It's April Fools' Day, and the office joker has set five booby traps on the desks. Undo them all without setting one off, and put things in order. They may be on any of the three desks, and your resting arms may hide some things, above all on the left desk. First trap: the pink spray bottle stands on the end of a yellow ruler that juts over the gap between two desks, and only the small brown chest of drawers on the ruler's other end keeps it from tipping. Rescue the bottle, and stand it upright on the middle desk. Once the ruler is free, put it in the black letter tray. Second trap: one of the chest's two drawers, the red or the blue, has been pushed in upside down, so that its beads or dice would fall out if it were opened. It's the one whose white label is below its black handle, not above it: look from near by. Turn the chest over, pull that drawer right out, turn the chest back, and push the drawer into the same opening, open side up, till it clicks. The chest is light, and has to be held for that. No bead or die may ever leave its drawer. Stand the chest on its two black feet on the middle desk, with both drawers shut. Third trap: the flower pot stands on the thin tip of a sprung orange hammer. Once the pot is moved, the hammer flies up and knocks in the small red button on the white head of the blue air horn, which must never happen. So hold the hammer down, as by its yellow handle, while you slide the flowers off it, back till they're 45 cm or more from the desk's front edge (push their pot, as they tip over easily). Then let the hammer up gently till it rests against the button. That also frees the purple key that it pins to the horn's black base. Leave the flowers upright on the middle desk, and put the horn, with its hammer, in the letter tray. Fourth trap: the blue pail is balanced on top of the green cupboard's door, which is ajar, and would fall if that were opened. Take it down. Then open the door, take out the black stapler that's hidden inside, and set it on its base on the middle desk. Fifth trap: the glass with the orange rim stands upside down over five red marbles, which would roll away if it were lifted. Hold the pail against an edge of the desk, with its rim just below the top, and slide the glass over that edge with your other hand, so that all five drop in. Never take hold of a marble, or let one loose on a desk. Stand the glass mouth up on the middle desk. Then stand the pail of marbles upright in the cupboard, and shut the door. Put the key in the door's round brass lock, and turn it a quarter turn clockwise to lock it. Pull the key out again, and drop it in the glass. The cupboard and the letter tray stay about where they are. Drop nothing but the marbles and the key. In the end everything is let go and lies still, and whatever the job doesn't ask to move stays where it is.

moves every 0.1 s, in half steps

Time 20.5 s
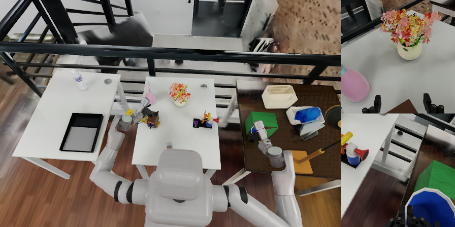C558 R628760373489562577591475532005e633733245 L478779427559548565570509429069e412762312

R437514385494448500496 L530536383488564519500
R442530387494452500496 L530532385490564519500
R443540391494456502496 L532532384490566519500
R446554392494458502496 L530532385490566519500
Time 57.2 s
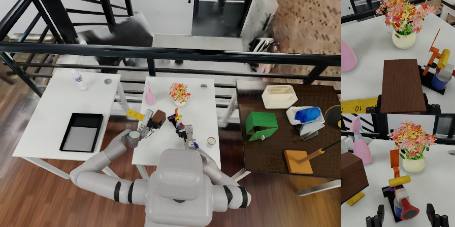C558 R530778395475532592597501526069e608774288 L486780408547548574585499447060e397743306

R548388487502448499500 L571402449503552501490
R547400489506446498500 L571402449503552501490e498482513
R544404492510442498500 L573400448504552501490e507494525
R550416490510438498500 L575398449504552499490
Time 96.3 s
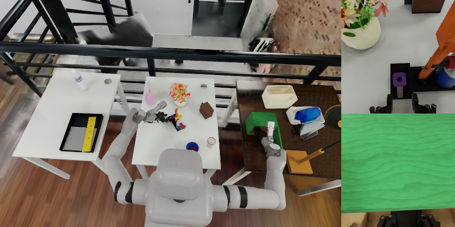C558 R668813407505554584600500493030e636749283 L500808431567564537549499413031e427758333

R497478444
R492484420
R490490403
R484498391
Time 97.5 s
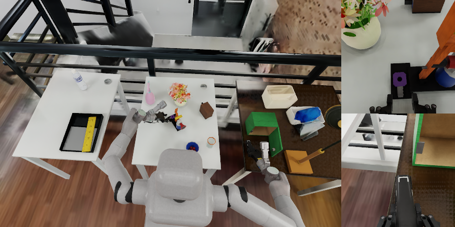C558 R644811372491556582599500511030e638732252 L500808431567564538549499413031e427758333

R404492599504472499490
R407486608504472499490
R409480614504472499490e500554581
R408474614506472500490e485574576
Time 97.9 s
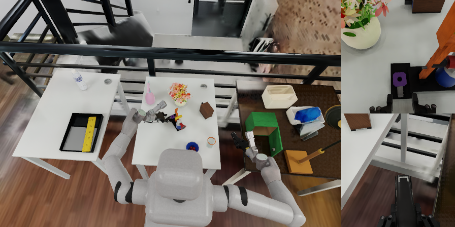C558 R625813390475558578595500531030e640738268 L500808431567564538549499413031e427758333

R403470614508472504490
R392472597508466504490
R386472584507462502490
R378472563505456502490
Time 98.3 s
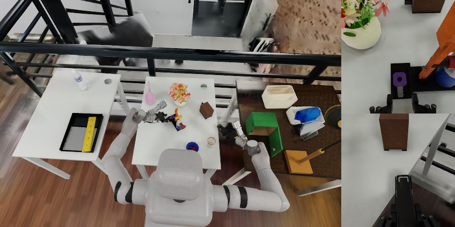C558 R603811405454556569583500555030e635750283 L500808431567564538549499413031e427758333

R374472550503450503490
R391482540504456501490
R407492536505464502490
R440508522503478501490
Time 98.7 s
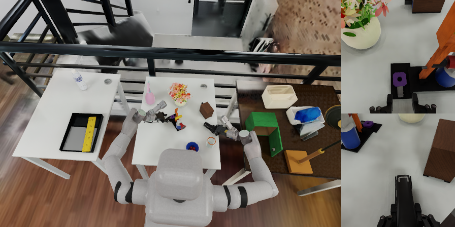C558 R582811410436555553564500577030e630754298 L500808431567564538549499413031e427758333

R466518517503488501490
R486520509
R493518505
R499508503500500500523
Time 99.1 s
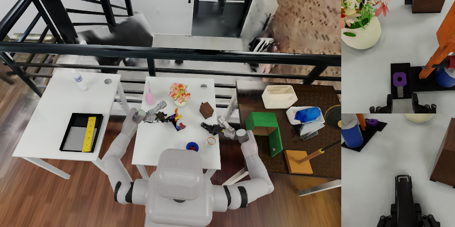C558 R579814411434555551561499579031e627756301 L500808431567564538549499413031e427758333

R498502501500500500523
R498500501500500500519
R500500500500500500505
hold
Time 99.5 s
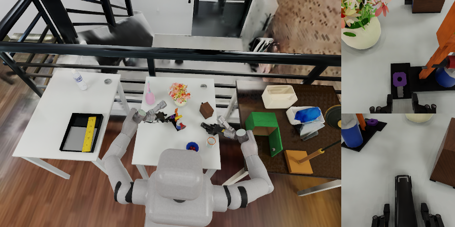C558 R579814412434555551561499579051e627756301 L500808431567564538549499413031e427758333

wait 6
R507484495
R514470491
R519446482
R519432476498502501500
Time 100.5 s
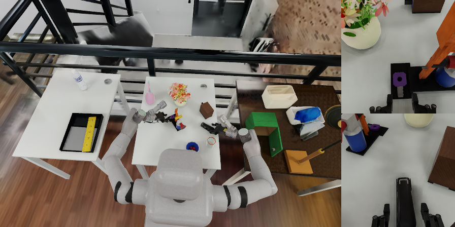C558 R581807409434555551561500579051e630753298 L500808431567564538549499413031e427758333

R509418467496506501477
R501412461494508500477
R481422441487512500484
R467434431484518502500
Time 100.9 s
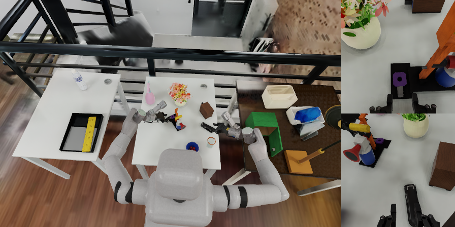C558 R580790401437557553568506573030e637745289 L500808431567564538549499413031e427758333

R448460408478522504500
R441478396474526505500
R437508387474524503500e495510427
R439526390475520503500e481532430
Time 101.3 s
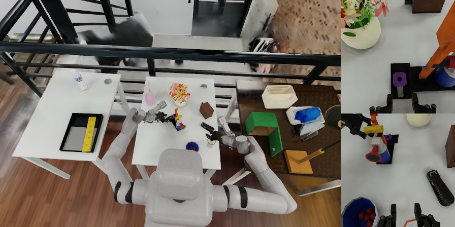C558 R569786383447564555580518557030e639743276 L500808431567564538549499413031e427758333

R440546400479516508500
R449558412485514505500
R462562431489510504500
R469556445491504505500
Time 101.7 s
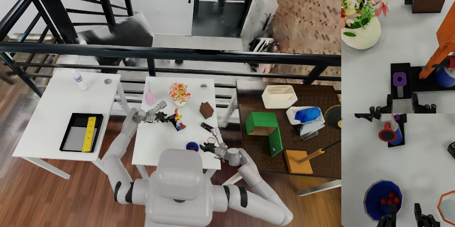C558 R561796369449567554584525548030e635748266 L500808431567564538549499413031e427758333

R487534469
R495514487
hold
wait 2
R497504503500504500500
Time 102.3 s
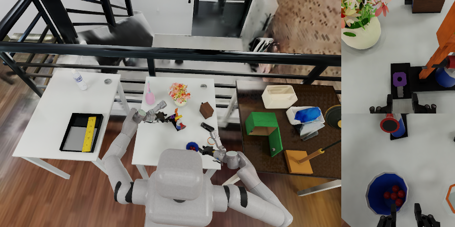C558 R560799366449568553584527546030e634749264 L500808431567564538549499413031e427758333

R495508508500508500500
R490512512500512500500
R486516516500516500500
R483520519501516502500
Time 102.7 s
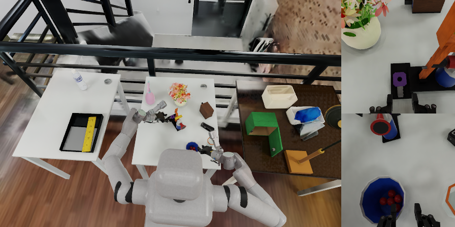C558 R558802369455568558589526538030e630755264 L500808431567564538549499413031e427758333

R480524522501514502500
R481524524501510502500
R481520524
R488516519500504500500
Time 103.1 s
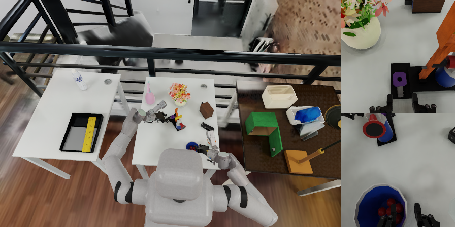C558 R555807373458568560591526533030e625762266 L500808431567564538549499413031e427758333

R493510515
R494504506500500500471
R499502503500500500471
R500502500500500500482
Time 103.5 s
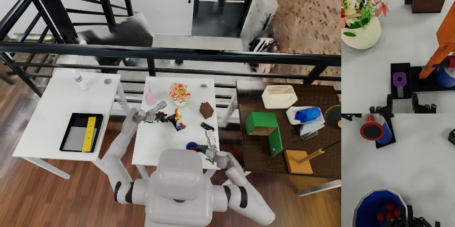C558 R554808374459568561591526532004e623763267 L500808431567564538549499413031e427758333

hold
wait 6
R500486500
R500470500
R502448506
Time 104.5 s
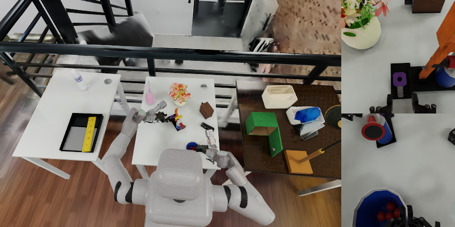C558 R554805373459569560591526532004e623763268 L500808431567564538549499413031e427758333

R507432512
R520422527504506501497
R532416535504508501497
R542410546504510501497e518488544
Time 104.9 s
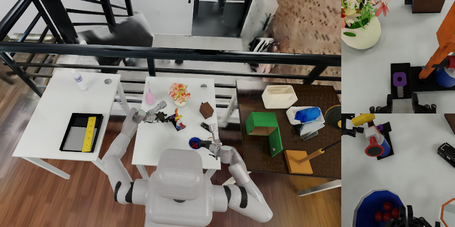C558 R559792377461569561592527528004e623764271 L500808431567564538549499413031e427758333

R555408557504512501497e531476557
R565410562506512498497
R566414559506512498497
R573430544504516499497e543452529
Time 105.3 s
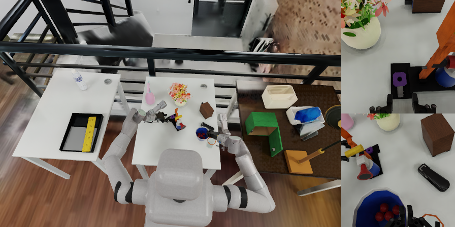C558 R570777387466569564594528520004e627761280 L500808431567564538549499413031e427758333

R581448530504520499497e555434504
R598480507502526495497
R602504488501528496497
R603524473497530499497e511472426
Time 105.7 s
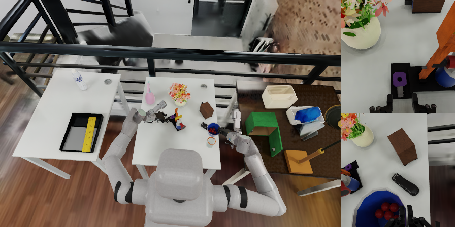C558 R590773389479567571596527503004e633753274 L500808431567564538549499413031e427758333

R604530471498532501497e502480423
R607536466497532499497
R602536465497530499497
R602534465498532501497
